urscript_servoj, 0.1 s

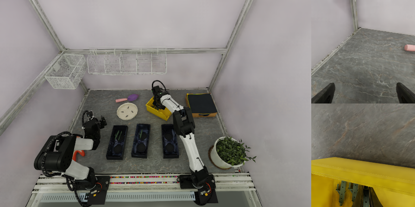R joints 24 141 122 -48 11 50, 536 -104 34, 42 -1 -91, -44 -88 -20, 10. L joints -1 89 20 50 -24 -7, 378 361 96, 87 38 -31, 39 -92 -3, 92. Camera -121 -68 877, 63 0 -78, -1 -100 -1
servoj([0.4109, 2.4572, 2.1311, -0.8333, 0.1838, 0.8756]) # right
rq_move(228) # right
servoj([-0.0239, 1.5571, 0.3516, 0.8719, -0.4114, -0.1144]) # left
rq_move(0) # left

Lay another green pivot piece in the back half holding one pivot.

servoj([0.3785, 2.4031, 2.2361, -0.9807, 0.1066, 0.8059]) # right
rq_move(243) # right
